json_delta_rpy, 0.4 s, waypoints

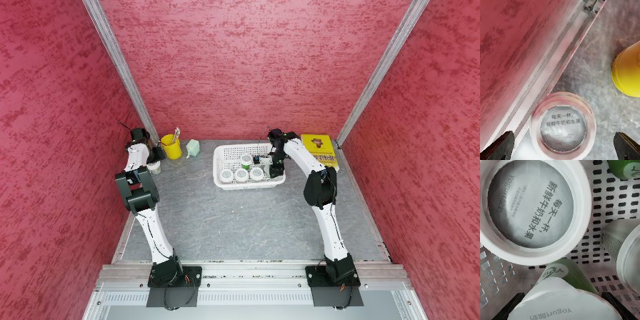R 464 -111 77, 5 13 -99, 100 -1 5, 69. L 510 515 96, 39 24 -89, 53 -85 0, 93. Camera -121 63 891, 63 -1 -78, 0 -100 1

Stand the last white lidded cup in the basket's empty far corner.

{"right": {"position": {"x": -1.0, "y": -1.8, "z": -2.3}, "rotation": {"roll": -0.1, "pitch": 0.3, "yaw": -0.5}, "grip": 0.72}, "left": {"position": {"x": 5.8, "y": 1.8, "z": -39.6}, "rotation": {"roll": 0.8, "pitch": -1.8, "yaw": -0.1}, "grip": 0.94}}
